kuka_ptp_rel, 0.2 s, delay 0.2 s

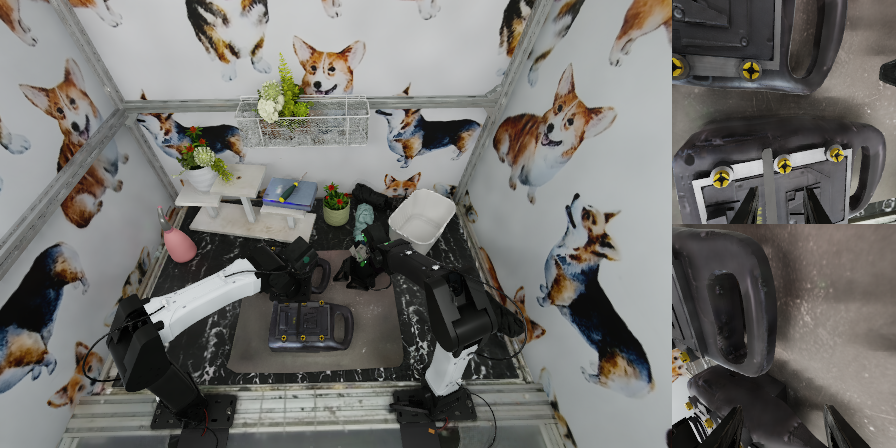R joints 19 101 65 -35 -37 32, 319 -82 80, 5 66 -75, -8 -75 -66, 52. L joints -48 96 81 -59 -3 -44, 248 40 135, 22 -16 -96, -7 -99 15, 29. Camera -127 -58 880, 65 -1 -76, -2 -100 -1

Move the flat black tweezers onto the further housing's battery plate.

R: GRIP(52.2)
L: PTP_REL {A1 -1.92, A2 0.82, A3 0.92, A4 -2.51, A5 -1.03, A6 -2.05}
L: GRIP(28.3)
